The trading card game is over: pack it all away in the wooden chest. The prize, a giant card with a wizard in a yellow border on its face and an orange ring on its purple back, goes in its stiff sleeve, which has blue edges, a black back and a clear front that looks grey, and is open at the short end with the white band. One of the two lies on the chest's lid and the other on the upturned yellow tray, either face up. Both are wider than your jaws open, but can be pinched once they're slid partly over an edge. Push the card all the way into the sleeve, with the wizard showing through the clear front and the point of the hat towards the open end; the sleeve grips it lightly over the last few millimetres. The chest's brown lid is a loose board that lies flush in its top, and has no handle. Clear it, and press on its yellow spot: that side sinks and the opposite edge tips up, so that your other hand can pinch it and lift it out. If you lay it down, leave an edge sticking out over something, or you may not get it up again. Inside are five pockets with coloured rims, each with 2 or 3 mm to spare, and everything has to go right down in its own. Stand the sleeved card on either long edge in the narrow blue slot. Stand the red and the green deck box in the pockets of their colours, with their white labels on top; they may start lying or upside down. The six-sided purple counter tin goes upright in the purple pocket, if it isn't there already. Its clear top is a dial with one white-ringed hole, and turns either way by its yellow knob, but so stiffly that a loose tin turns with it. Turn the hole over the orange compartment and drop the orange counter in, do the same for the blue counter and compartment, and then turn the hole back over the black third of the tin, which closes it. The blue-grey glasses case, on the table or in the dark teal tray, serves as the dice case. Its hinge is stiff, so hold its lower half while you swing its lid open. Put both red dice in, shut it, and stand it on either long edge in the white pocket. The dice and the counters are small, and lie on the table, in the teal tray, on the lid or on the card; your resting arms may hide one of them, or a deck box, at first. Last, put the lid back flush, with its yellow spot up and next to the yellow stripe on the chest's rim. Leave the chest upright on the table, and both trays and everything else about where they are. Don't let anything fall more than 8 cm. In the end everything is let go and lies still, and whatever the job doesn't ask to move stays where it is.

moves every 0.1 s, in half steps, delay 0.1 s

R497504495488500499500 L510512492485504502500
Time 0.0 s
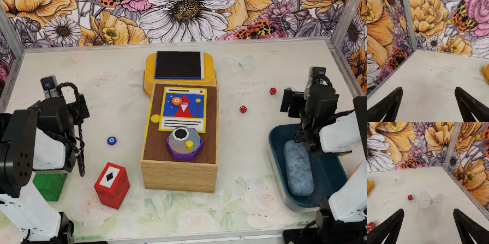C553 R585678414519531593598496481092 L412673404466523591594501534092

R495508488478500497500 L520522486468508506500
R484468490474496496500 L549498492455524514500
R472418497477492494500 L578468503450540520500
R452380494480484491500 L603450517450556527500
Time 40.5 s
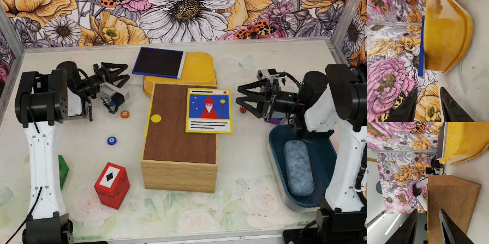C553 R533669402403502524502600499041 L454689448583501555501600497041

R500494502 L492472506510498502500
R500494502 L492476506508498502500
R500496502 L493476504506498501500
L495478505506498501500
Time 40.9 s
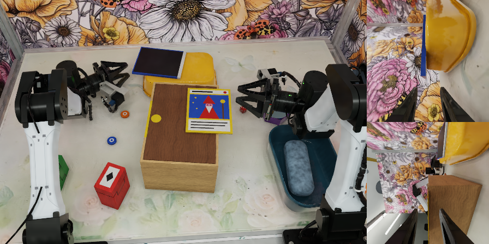C553 R533669402403502524502600499041 L453688448583500555500600499041

L497480503
L499480504
L500482502
L500490502
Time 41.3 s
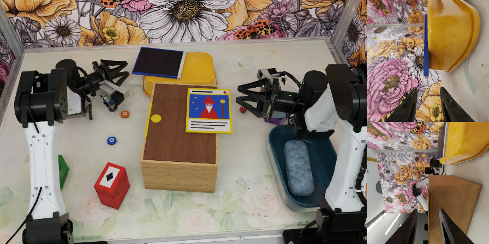C553 R533669402403502523502600499041 L453686448583500555500600501041

hold
L500506500
L500506500
L500506500
L500506498
L500506500
L498506500
L500506498
L500506498
L500506498
L500506500
R496498501 L504510499496506499500
R490500500 L508512500494512499500
R477500501 L514512512494518499500
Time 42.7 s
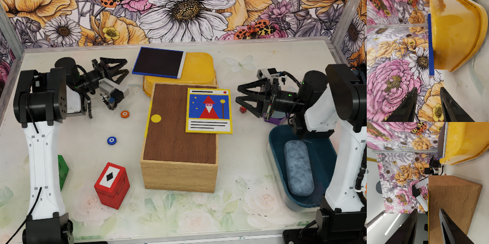C553 R533669402403502524502600499041 L454684449584499555499600503041

R468500502502498500500 L518518519494522499500
R462498505 L526530519492518500500
R465500508 L529542509488512499500
R475504508 L529542501486510499500
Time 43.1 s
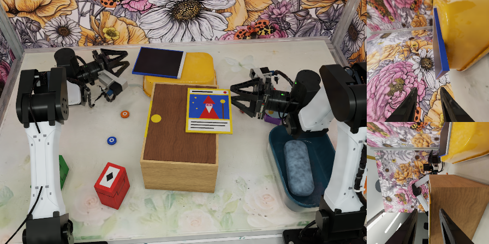C553 R527668402402501522501600501041 L454681453587497550499600507041

R486508507 L532538496490508500500
R494510509 L528534495492504498500
R494510507 L526532494492504498500
R494510507 L526532494492502498500
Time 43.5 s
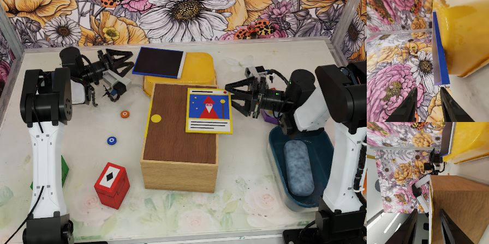C553 R524667402402501522501600502041 L458681453588498547499600505041

R495510505 L520532495492502498500
R497510505 L520532493492502498500
R499512504 L521534491492502498500
R501512504 L521534491490502500500
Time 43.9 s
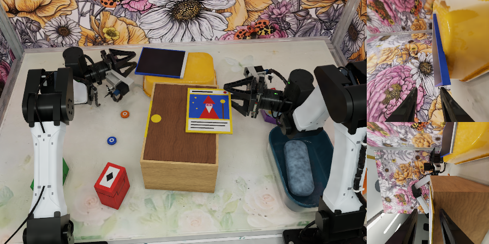C553 R524667403403501523501600502041 L460681453589498547499600506041

R501512504 L517534490490502500500
R501512504 L515534491490502500500
R501512502 L510532492492502500500
R501512502 L508530494492502498500
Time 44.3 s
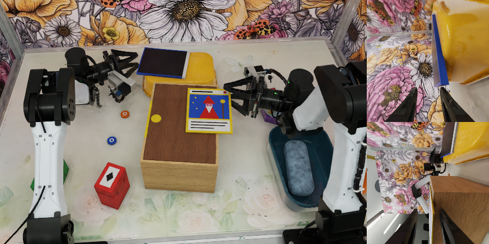C553 R524667403403501523501600502041 L462682452589498546499600505041

R501510502 L508530492492502498500
R501508502 L508530492492502498500
R500504500 L508530494492502498500
L505528495492502498500
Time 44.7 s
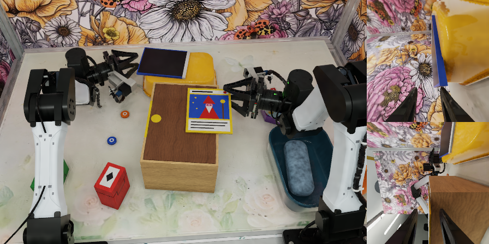C553 R524668403403501523502600500041 L463683452589498546500600504041

L501520496
L498506500
L498496501
L498494501
